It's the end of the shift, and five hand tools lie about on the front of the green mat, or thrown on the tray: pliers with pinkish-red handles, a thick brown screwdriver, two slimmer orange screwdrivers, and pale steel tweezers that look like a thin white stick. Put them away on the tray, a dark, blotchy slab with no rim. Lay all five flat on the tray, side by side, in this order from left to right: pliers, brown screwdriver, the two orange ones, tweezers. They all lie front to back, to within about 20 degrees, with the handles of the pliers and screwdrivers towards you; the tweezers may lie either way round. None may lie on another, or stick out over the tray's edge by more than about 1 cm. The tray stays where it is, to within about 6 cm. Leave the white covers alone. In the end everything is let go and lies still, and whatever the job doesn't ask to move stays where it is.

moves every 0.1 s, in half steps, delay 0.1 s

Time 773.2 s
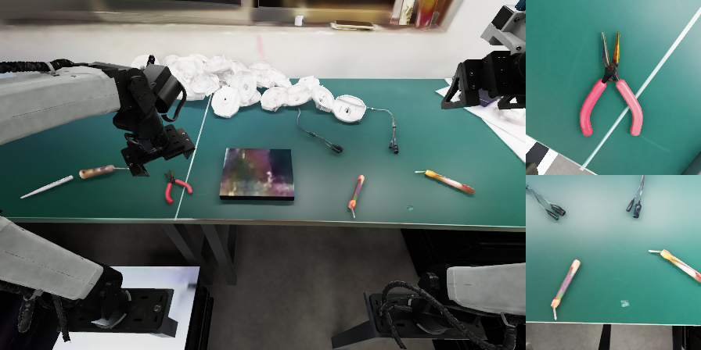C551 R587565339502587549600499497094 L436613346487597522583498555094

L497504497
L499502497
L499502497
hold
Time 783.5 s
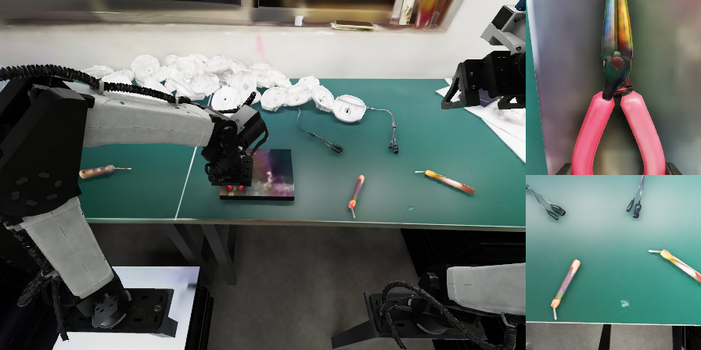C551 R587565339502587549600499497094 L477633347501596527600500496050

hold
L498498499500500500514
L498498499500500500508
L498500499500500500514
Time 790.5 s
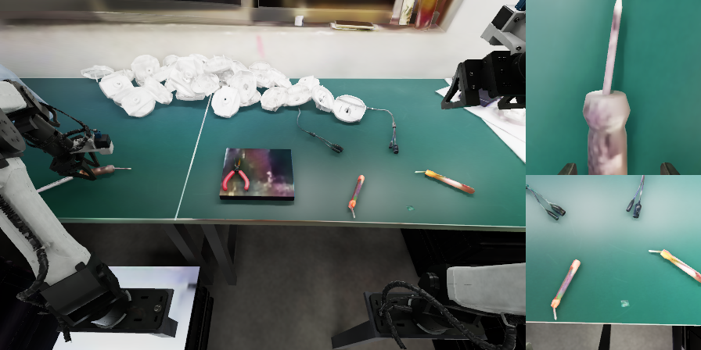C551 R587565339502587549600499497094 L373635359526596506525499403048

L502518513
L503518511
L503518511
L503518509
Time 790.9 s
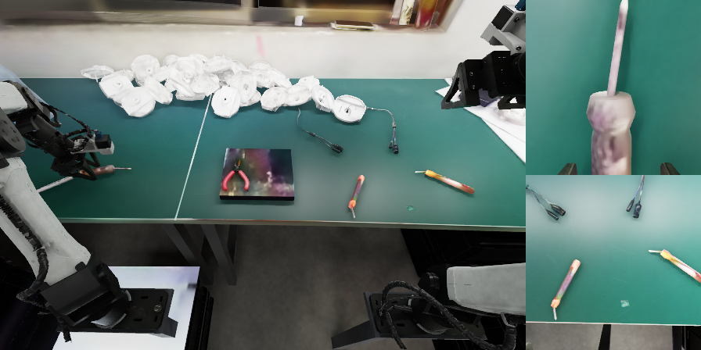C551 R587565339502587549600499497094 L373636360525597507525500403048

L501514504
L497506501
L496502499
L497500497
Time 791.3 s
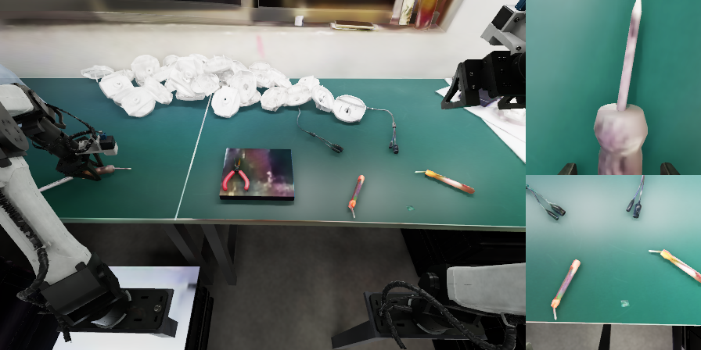C551 R587565339502587549600499497094 L373638361525597507526501403048

L497500497
L499498497
L499498497
L499498497
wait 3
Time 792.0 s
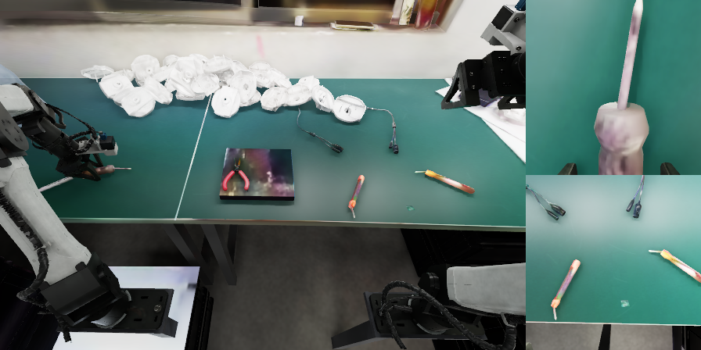C551 R587565339502587549600499497094 L373638361524597507526500404048

L501498498500500500460
L501498498500500500460
L501498498500500500472
L501498498500500500476
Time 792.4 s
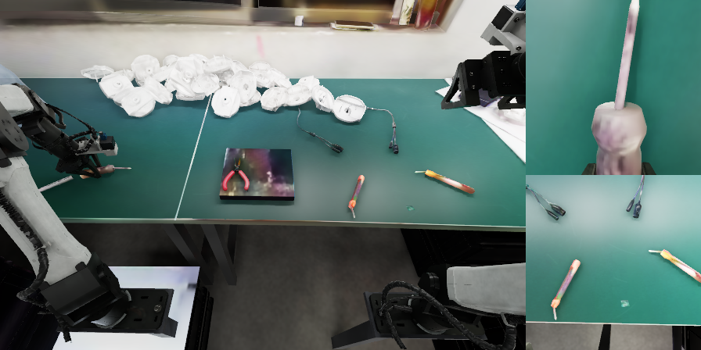C551 R587565339502587549600499497094 L373638361524597507526500403025

L501498498500500500476
L501498498500500500476
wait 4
L496484499
L492470498
L492424493
L490380491500496500490
L532356491502482501490
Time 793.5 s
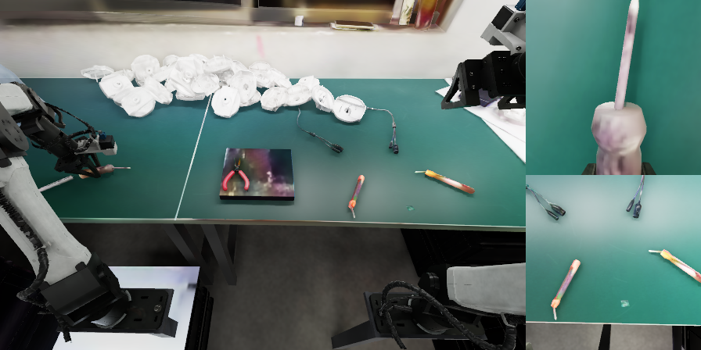C551 R587565339502587549600499497094 L373634361525597505526499403025

L576350484502468501490
L629384475501454498490
L665428480499446496490
L678474486497440495490
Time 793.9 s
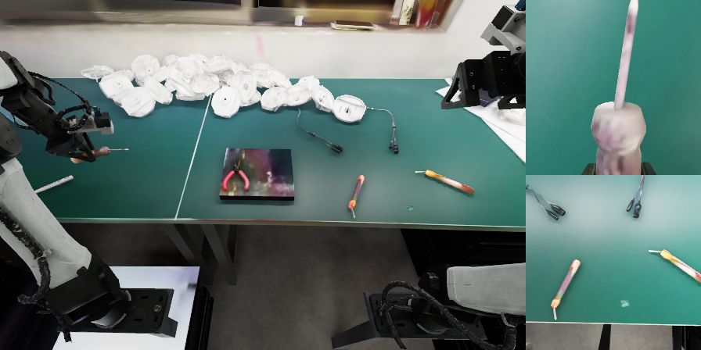C551 R587565339502587549600499497094 L389617357522597508540498408025

L663494508505434497490
L649496525512428502490
L643490532517426505490
L643482538519424506490
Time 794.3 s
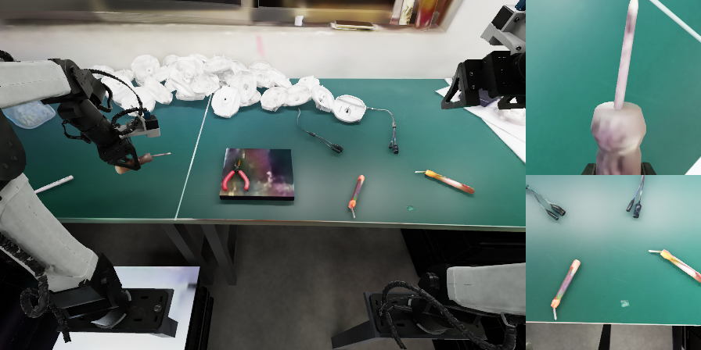C551 R587565339502587549600499497094 L418620352520598506561492421025

L645478538520422504490
L647476539520422502490
L648476537521420500490
L650474536521420498490
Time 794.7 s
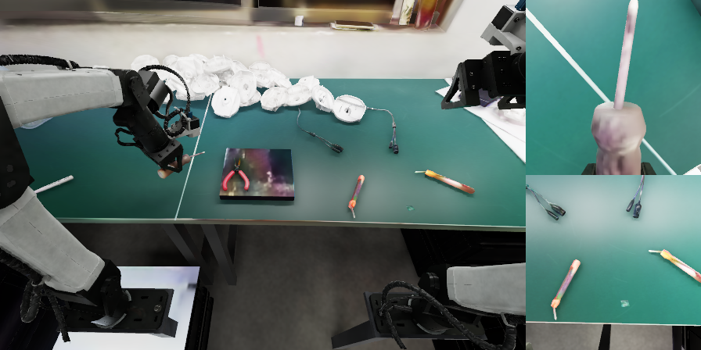C551 R587565339502587549600499497094 L441621351513599510578496438025

L654474537520418496490
L658476544520418496490
L663478548520418496490
L648480542518424495490
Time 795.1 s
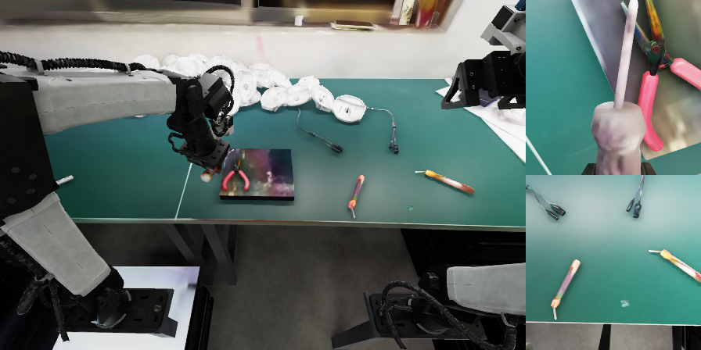C551 R587565339502587549600499497094 L467621350506599516593500463025

L632480534516430495490
L590480526513442498490
L560482523511454499490
L527484521508468500490
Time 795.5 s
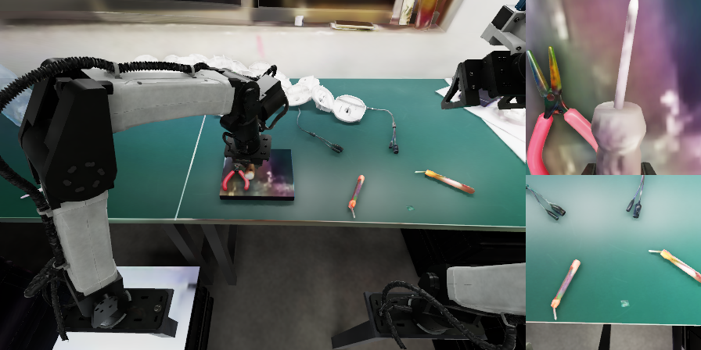C551 R587565339502587549600499497094 L490621352502598521600499492025

L509486519508480500490
L502486520508488500490
L504486520510492501490
L506484521510494501490
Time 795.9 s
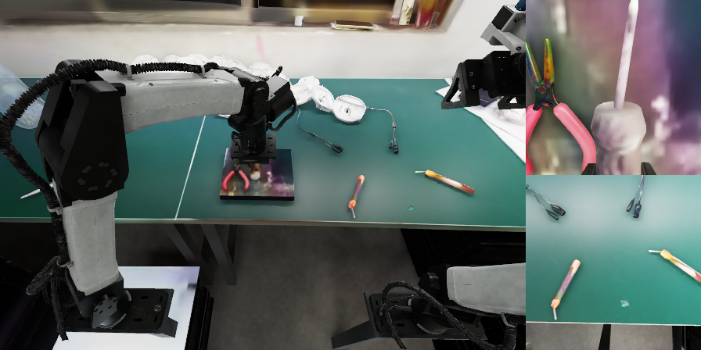C551 R587565339502587549600499497094 L490621352500598521600500499025

L506486521510496501490
L509486519509498499490
L507492513
L506498508
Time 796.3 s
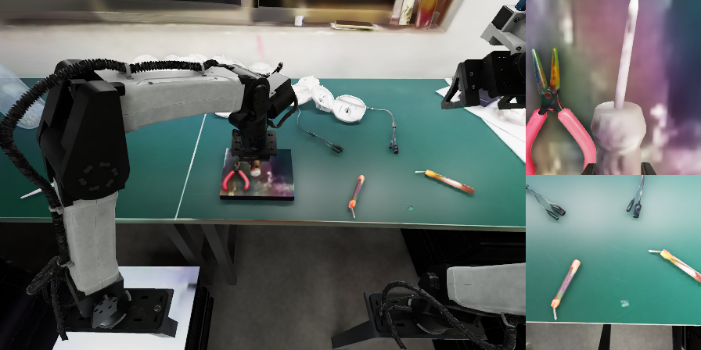C551 R587565339502587549600499497094 L490619354499597524600500501025

L505500506
L505500504
L506498502
L506498502
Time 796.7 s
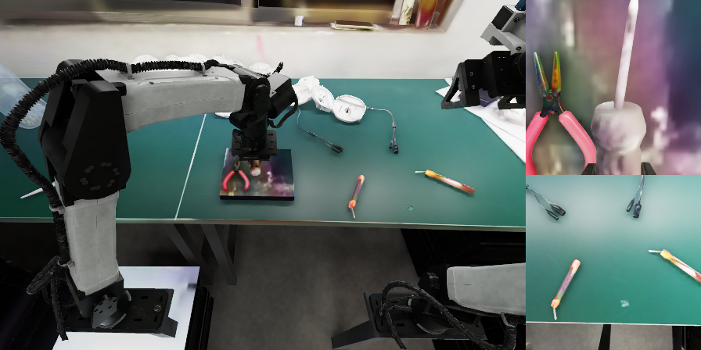C551 R587565339502587549600499497094 L491619354499597525600501501025

L504498501
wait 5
L503512505
L504524508
L505544512
L502562513
L496568511
L491566508
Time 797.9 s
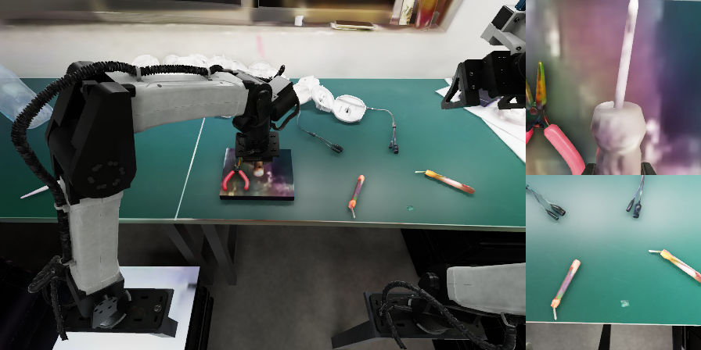C551 R587565339502587549600499497094 L492625356500597526600500501025

L491550508
L494540506
L492534506
L489532503
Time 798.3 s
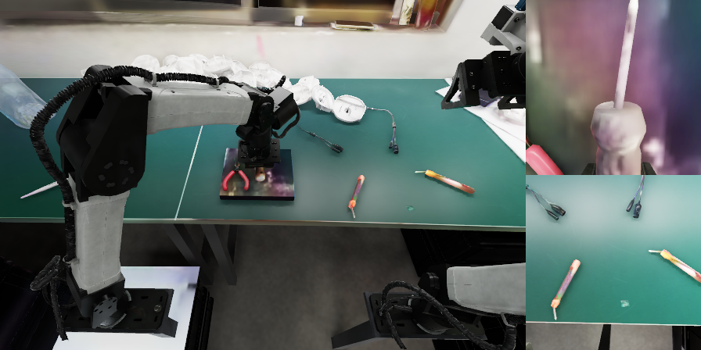C551 R587565339502587549600499497094 L494629357501596527600499501025

L485530500
L484526499496502505490
L482524497496502505490
L482524497496502505490
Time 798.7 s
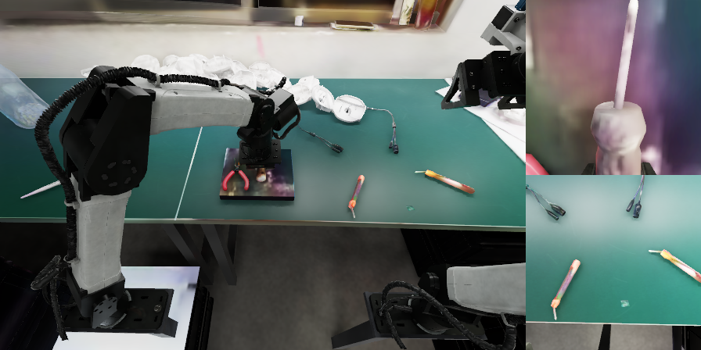C551 R587565339502587549600499497094 L494630358501596527600499501025

L484520497
L489512501
L495504503
hold
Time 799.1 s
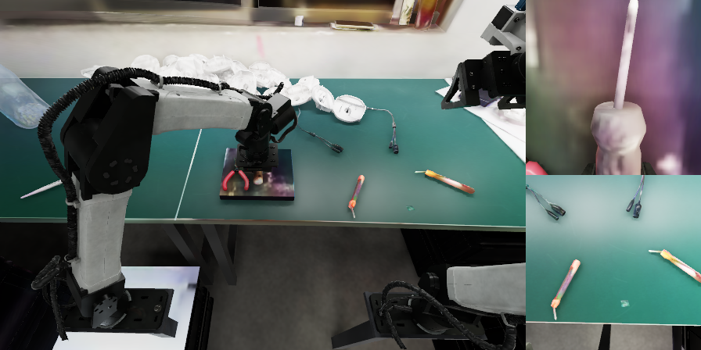C551 R587565339502587549600499497094 L492633357499597525600501500025

hold
hold
L499498497498500499514
L501498498498500499507
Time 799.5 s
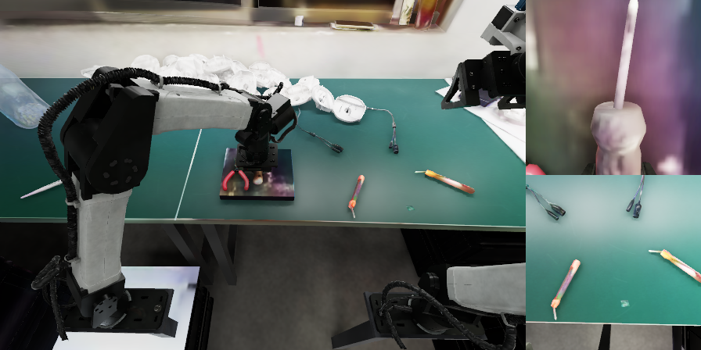C551 R587565339502587549600499497094 L492633358499597525600501500025

L501498498500500500506
hold
hold
hold
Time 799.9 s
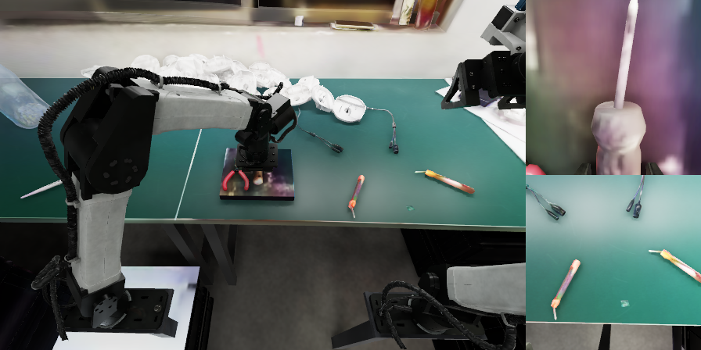C551 R587565339502587549600499497094 L492633358499597525600501500032

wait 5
L500484494
L499468491
L498416480
L498364472
L457332470503480497500
L414322465506462495500
L354374465503438499500
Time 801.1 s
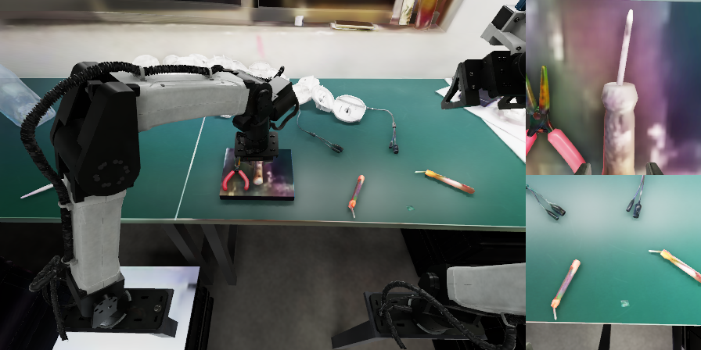C551 R587565339502587549600499497094 L489616355500596526600499504032

L317430475501420503500
L294482483498410506500
L296506483496408507500
L309504487501410504500
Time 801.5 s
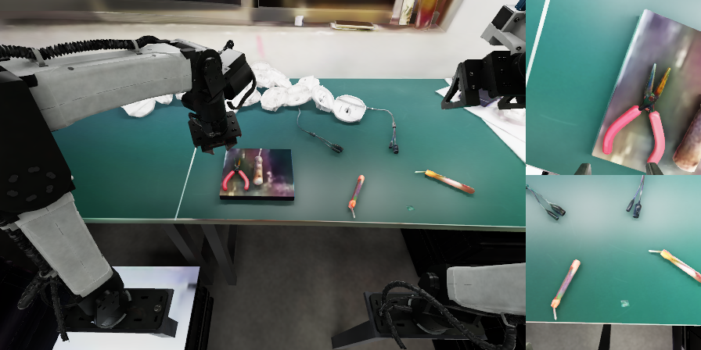C551 R587565339502587549600499497094 L464609354491596525593499538032

L314498491505412504500
L316496492507412504500
L320496495509412505500
R511512504498492499500 L321494495509414505500
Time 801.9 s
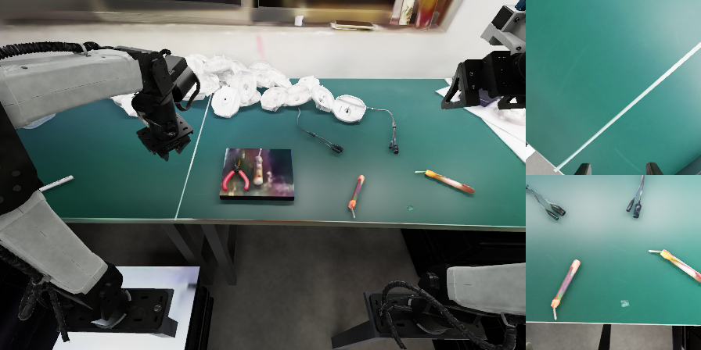C551 R587565339502587549600499497094 L429612354477596514561503579032

R525526506496484501500 L323490496509414505500
R556562515490464499485 L323486498510416507500
R578592526485444500485 L324486500508416507500
R595618538482422497479 L326486507506416508500
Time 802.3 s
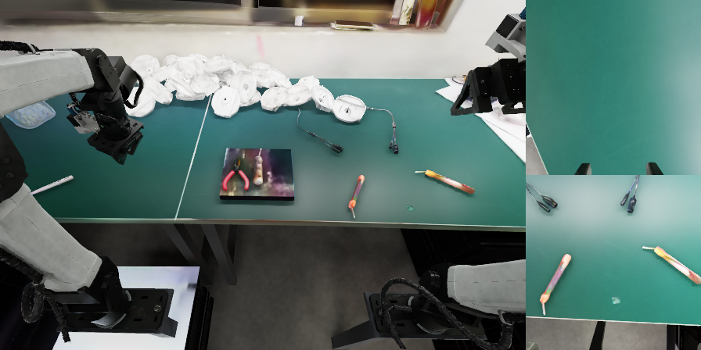C551 R594570338500589545600499503083 L403613353472596506525502597032

R602626544485408495486 L326490509504416508500
R602626544490398493480 L327494499498416508500
R604624543492396491487 L330494489494416505500
R601612539495400490482 L348494485492422504500
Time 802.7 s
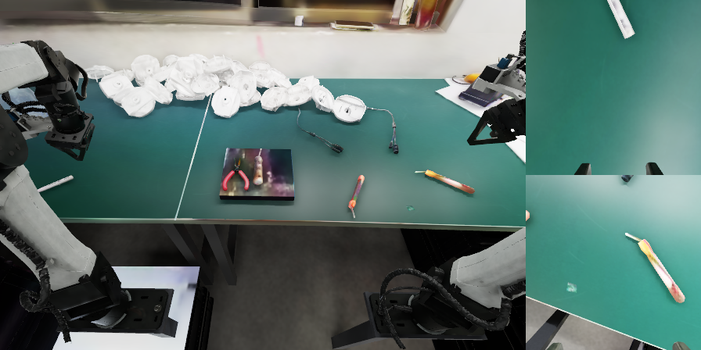C551 R615595344484595526590503543054 L369613357469595495476497597032

R601600539498404487488 L369494478491430503500
R575574527502422488490 L414494474489448501500
R557554513499440489495 L448496473488460498500
R529526501500460494500 L484496470488476498500
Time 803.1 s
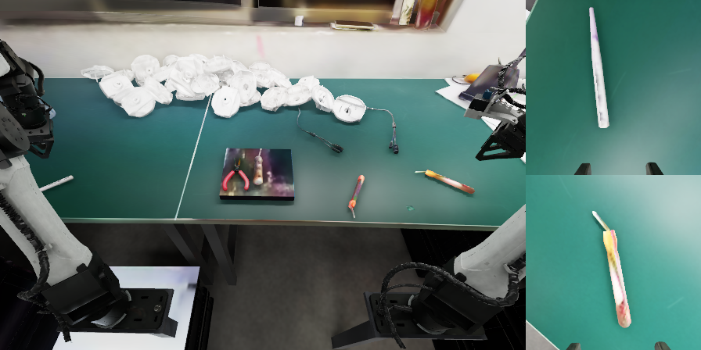C551 R629609350481596519568499574039 L349613357470595487448495585032

R514510496499476497500 L500496473489486496500
R502506492497488501500 L508496475489492496500
R500508492495494503500 L506496479490494499500
R500508492494496505500 L503496482492494500500
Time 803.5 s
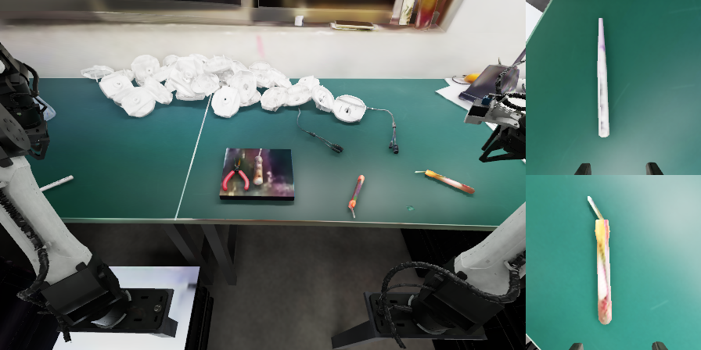C551 R631610351482597519561496580038 L349613356471595485445497584032

R499508491494498505500 L503496484492494500500
R497508491494498505500 L502496486492496500500
R493506487494500505500 L501498490494496500500
R493504489494500505500 L502502492
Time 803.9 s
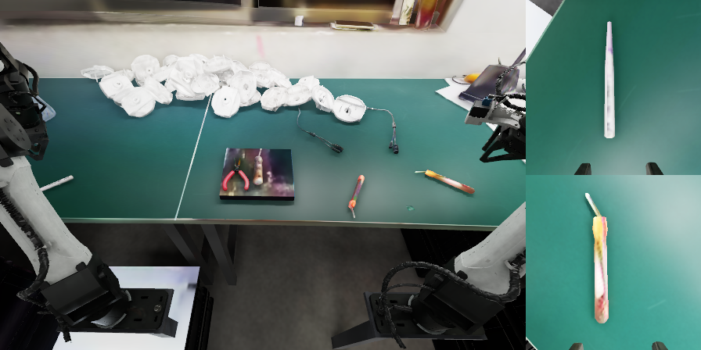C551 R632610351482597518559496580038 L349612355472594482443499582032

R492502491494500505500 L501502496
R495502494
hold
hold
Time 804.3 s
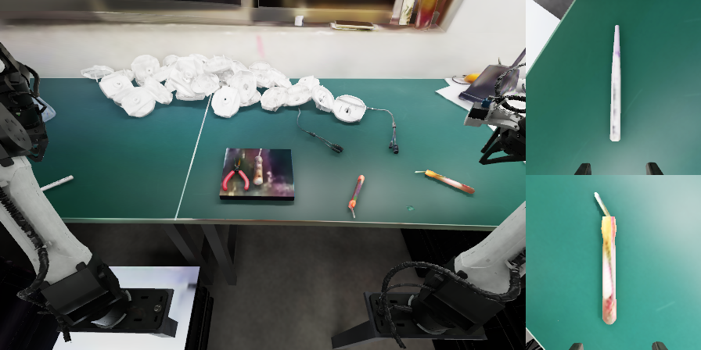C551 R631611350480597516559499580038 L349612354472594480443500582032

hold
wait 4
R498516499
R496530499
R492568498
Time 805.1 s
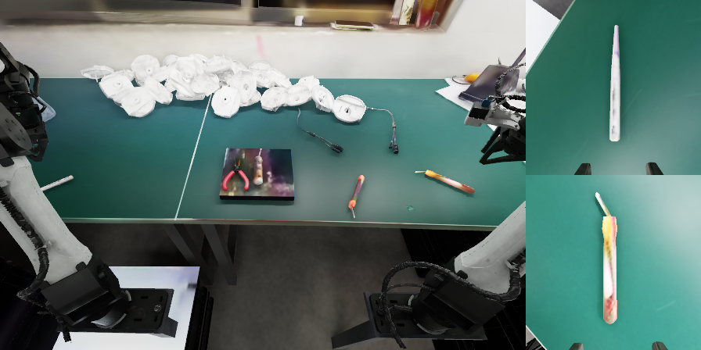C551 R630611350479597515559500580038 L349612354472594480443500582032

R489598501503502497500
R488608513506502495500
R493600529511502491500
R500574540514502488500
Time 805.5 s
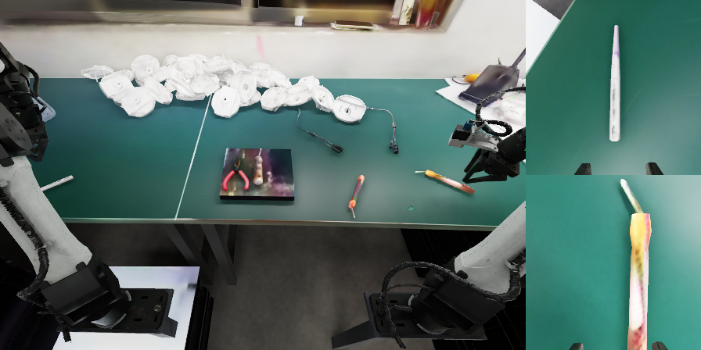C551 R627628346476597511560505580038 L349612354472594480443500582032

R498564539512502489500
R496550532509502492500
R497540524508502496500
R497528518505502497500
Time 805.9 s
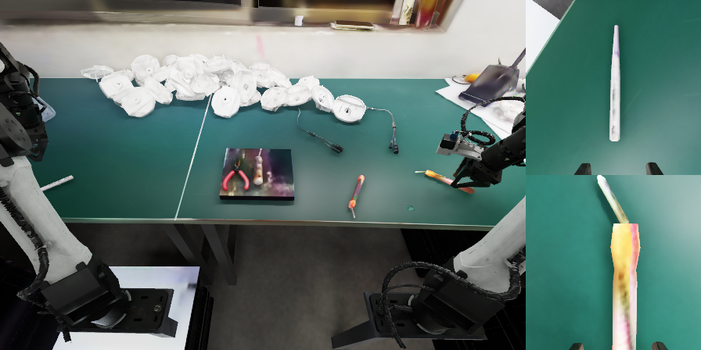C551 R627635350480597515560500580038 L349612354472594480443500582032

R494520513
R493514510
R491514510
R489514507
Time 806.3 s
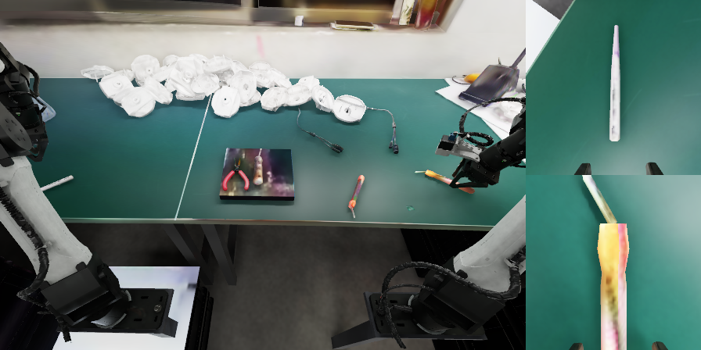C551 R628635351481597516560499580038 L349612354472594480443500582032

R489514507
R490512505
R494506506
R499502504
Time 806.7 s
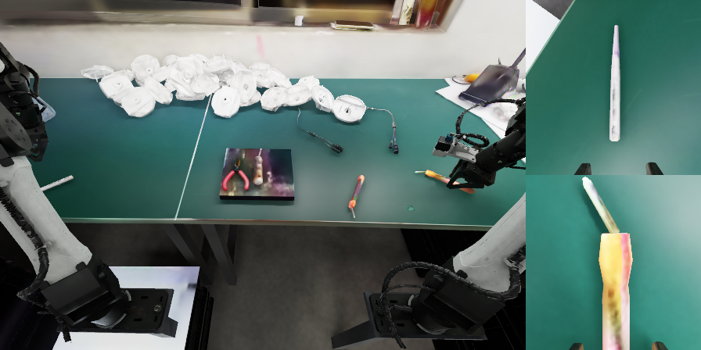C551 R627637351481597516560499580038 L349612354472594480443500582032

hold
hold
hold
hold
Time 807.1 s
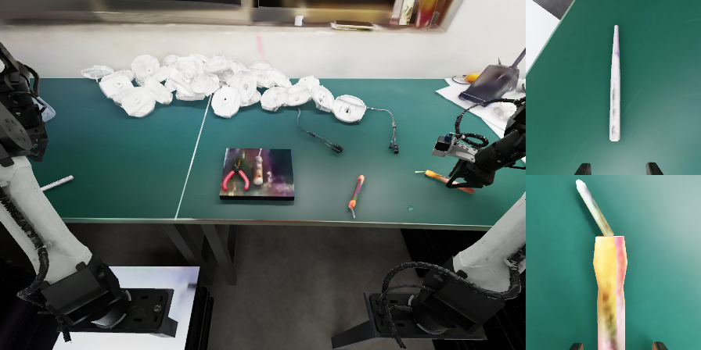C551 R627637352481597516560498580038 L349612354472594480443500582032

R498500499500500500461
R498500499500500500461
R498500499500500500484
R498498499500500500486
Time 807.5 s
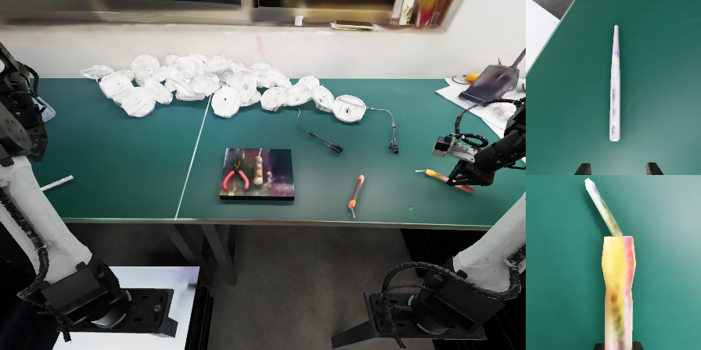C551 R627637351481597516560498580014 L349612354472594480443500582032

R498498499500500500486
R498498499500500500486
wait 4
R501484496
R506468494
R504416489
R504366480500504500490
R459342485503514499490
R409342484503524497490
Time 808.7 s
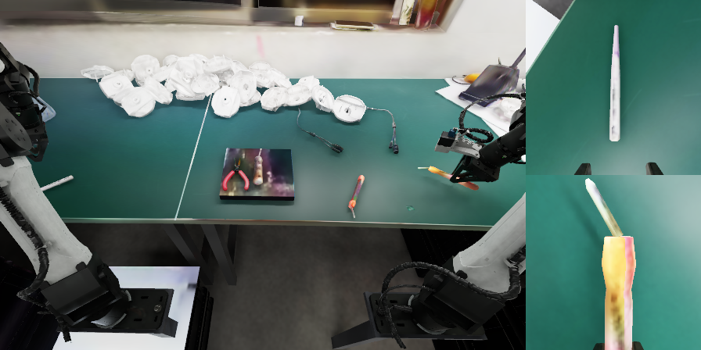C551 R627627351481597516562499579014 L349612354472594480443500582032

R354394484499534502490
R324452488496538505490
R326494493494546506490
R345506509498552499490
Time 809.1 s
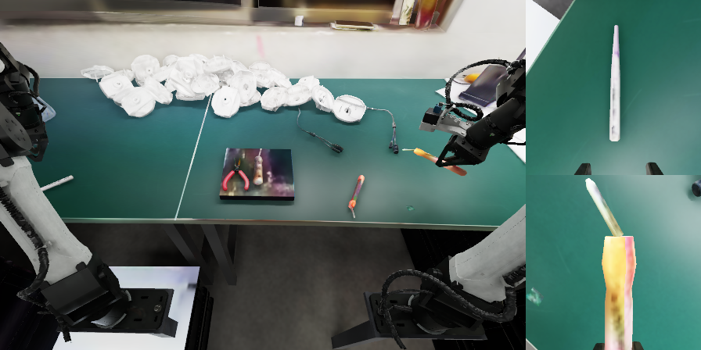C551 R597616348480597515569503572014 L349612354472594480443500582032

R358496525506558494490
R360488534511560493490
R360482539515562492490
R360480541514562494490
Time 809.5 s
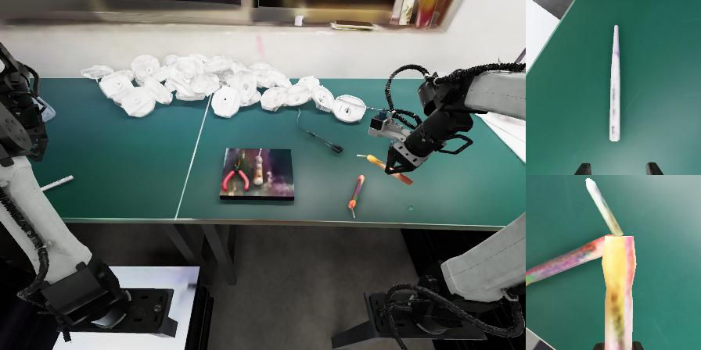C551 R572619347483598513579506561014 L349612354472594480443500582032

R359480542516564495490
R357478544516564496490
R355480550516564496490
R350478558518564497490
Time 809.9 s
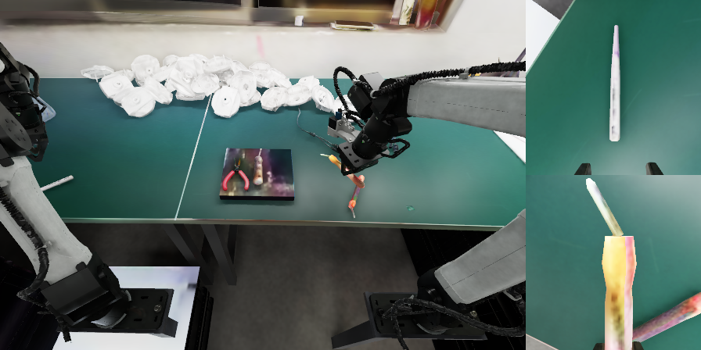C551 R542620347490598515591503542014 L349612354472594480443500582032

R346478557519564500490
R346478553517564499490
R361478545515560498490
R378480538513556498490
